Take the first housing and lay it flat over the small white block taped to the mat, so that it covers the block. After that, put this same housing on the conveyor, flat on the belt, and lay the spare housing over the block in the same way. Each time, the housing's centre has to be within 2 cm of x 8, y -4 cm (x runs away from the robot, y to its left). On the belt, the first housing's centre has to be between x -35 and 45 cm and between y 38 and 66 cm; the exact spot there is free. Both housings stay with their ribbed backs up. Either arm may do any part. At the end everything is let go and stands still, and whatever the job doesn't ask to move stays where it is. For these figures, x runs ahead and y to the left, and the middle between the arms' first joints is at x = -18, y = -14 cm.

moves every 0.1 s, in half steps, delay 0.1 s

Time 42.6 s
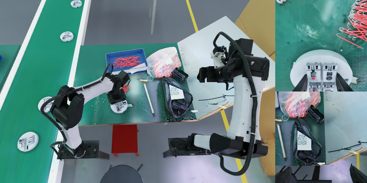C562 R581641345497589545600502503092 L467707340500600499592501539043

L498502498500500500531
L498502498500500500518
hold
hold
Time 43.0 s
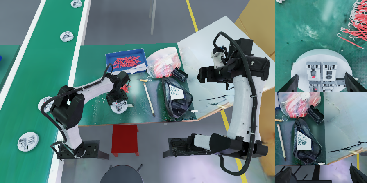C562 R581641345497589545600502503092 L467708340500600499592501539073

hold
L505478508506500496500
L513456517511500493500
L511410515511500493500
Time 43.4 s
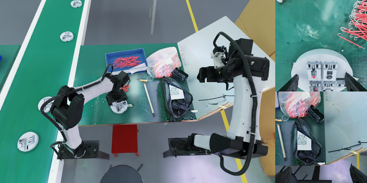C562 R581641345497589545600502503092 L467707340500600499592500539073

L509374515506500494500
L507374511504500498500
L504396504500500500500
L500444500
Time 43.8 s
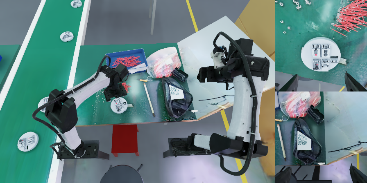C562 R581641345497589545600502503092 L467690339500600500592500539073

L504474506
L505488508
L504490506
L504492506
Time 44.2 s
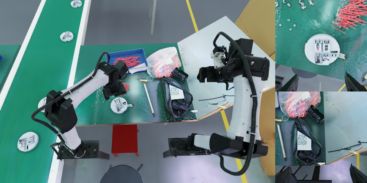C562 R581641345497589545600502503092 L467686339500600499592501539073

L504492506
L504494504
hold
hold
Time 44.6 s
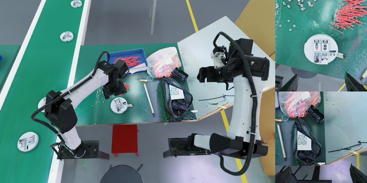C562 R581641345497589545600502503092 L467685340501600500592500539073

L500504502
L500504500
L500506500
L500506500
